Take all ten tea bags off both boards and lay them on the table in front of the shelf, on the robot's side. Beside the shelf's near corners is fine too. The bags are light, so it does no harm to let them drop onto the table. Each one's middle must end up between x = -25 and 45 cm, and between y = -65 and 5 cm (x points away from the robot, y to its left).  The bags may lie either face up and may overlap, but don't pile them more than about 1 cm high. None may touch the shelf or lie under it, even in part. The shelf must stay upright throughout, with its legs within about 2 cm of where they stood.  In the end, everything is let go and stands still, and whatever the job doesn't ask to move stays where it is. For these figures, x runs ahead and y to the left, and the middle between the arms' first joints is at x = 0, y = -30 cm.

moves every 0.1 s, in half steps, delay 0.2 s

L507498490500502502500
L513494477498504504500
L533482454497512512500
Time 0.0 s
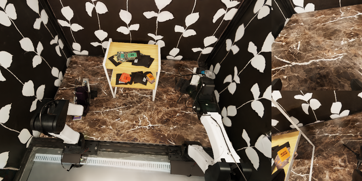C558 R568657361482542589593537501094 L417702377479543588597521513095

L546464439497518518500
L566446426496528528500
L573444419490534539500
L581446419485538547500
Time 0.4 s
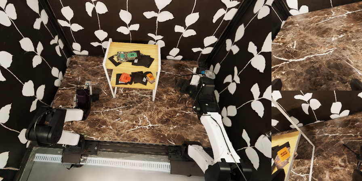C558 R568657361482542589593537501094 L424698370485542589597525505095

L581452419479540555500
L578450433478540561500
L575434445482540563500
L571422456488538565500
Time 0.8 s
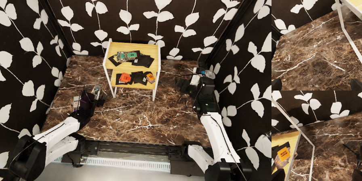C558 R568657361482542589593537501094 L441685359501540592589542481095

L572416462492540565500
L572412468496540562500
L574410471498540562495
L579414475500540560495
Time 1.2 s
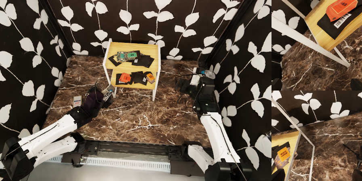C558 R568657361482542589593537501094 L458670352513544589567562459095

L583414479503540558500
L587416487507538554500
L594416490509538552500
L598416494511538549500
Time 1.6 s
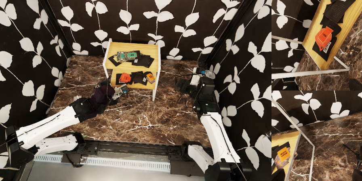C558 R568657361482542589593537501094 L475655349522548585537576447091

L600414496513538547500
L598416498515536545500
L594420500515536543500
L577436515512530537500
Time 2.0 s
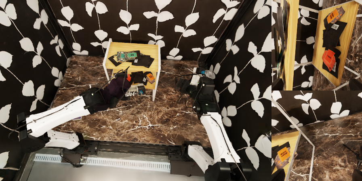C558 R568657361482542589593537501094 L494642348530549582508584446091

L564450528510526533500
L541478546506518526500
L527498556501514518500
L508514566499508512500
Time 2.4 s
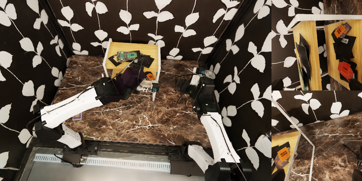C558 R568657361482542589593537501094 L508631351535549580486587453091

L506518566498506506500
L512514559500506500500
L518508559504506494500
L519502557504506492500
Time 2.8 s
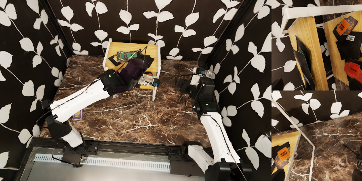C558 R568657361482542589593537501094 L508635361531553579477584452091

L519500553506506492500
L518500541504504492500
L518496531504504492500
L515490521504504492500
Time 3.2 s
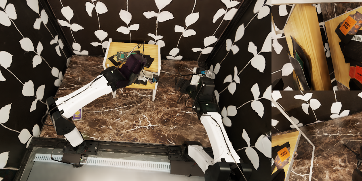C558 R568657361482542589593537501094 L509638369532554578476584452091

L513486515504502492500
L511484511504502494500
L509484511504502494500
L509484510504502494500
